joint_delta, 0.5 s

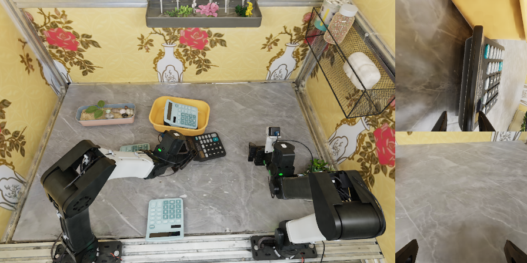R joints 2 84 14 42 0 3, 345 -295 67, 89 2 -46, 0 -100 -5, 93. L joints -44 110 52 13 5 -74, 328 -23 37, 47 -55 -69, 28 -65 71, 33. Camera -108 -15 829, 57 -4 -82, -4 -100 2

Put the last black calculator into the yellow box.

L496500508503471499501
